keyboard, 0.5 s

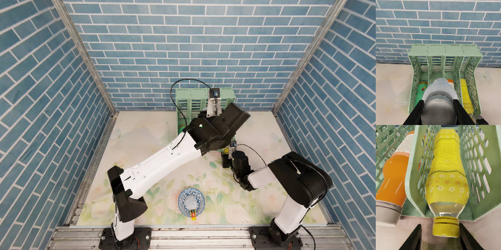R 223 769 436, -14 50 86, 99 2 14, 46. L 84 426 417, -5 38 92, 100 -2 6, 37. Camera 800, 1 77 64, 100 -1 0

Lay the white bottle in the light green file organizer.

R> d12 r57 s32 L> x17
